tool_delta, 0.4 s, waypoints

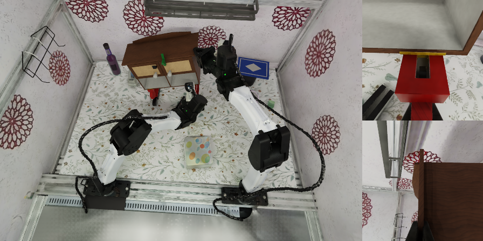R 69 584 624, -54 17 82, 26 96 -2, 6. L 81 834 572, 18 43 89, 96 -26 -7, 14. Camera 935, 1 89 46, 100 -1 0

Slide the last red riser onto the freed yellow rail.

R500500500500500500494 L508500515500500501496
